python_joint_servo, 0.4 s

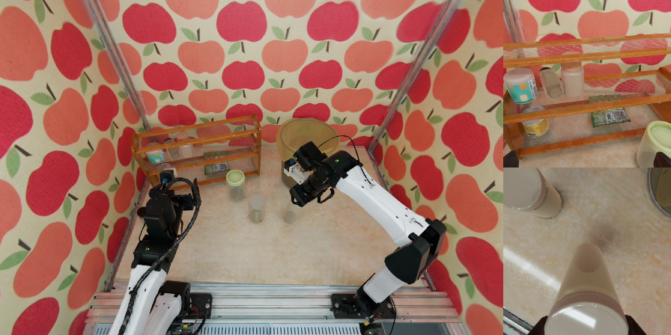R joints 35 95 99 -78 -1 1, 288 -97 234, 23 17 -96, 57 -82 -1, 54. L joints -6 38 38 -9 -9 0, 295 301 305, 99 5 -15, 5 -100 -2, 96. Camera -134 72 883, 65 0 -76, 0 -100 0
right.servo_j([0.616, 1.660, 1.729, -1.366, -0.024, 0.013])
right.gripper.move(0.054)
left.servo_j([-0.105, 0.670, 0.667, -0.163, -0.160, 0.002])
left.gripper.move(0.096)

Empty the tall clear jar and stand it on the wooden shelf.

right.servo_j([0.735, 1.302, 1.387, -1.066, -0.092, 0.082])
right.gripper.move(0.039)
left.servo_j([-0.267, 0.559, 0.550, -0.119, -0.053, 0.240])
